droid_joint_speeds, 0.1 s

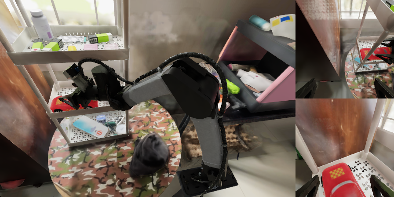R joints 48 121 74 33 -18 -4, 356 167 333, 38 90 -23, 92 -39 -1, 83. L joints 41 40 65 -67 35 26, 194 350 491, 84 -3 -55, -2 -100 2, 93. Camera -89 -7 745, 66 -22 -72, -21 -97 10

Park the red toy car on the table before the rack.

[-0.05, 0.11, 0.29, -0.53, -0.16, -0.19, 0.12, 0.00, 0.00, 0.00, 0.00, 0.00, 0.00, 0.00]
